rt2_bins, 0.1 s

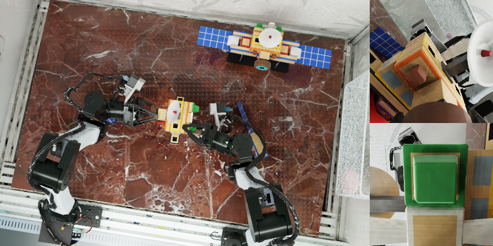R 318 -37 168, 22 97 0, 0 0 -100, 31. L 349 66 168, 2 -100 1, -50 0 87, 51. Camera 126 -62 1361, 17 3 -98, 15 -99 0

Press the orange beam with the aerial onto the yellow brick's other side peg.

0 127 128 129 128 128 132 255 128 128 128 128 129 127 211
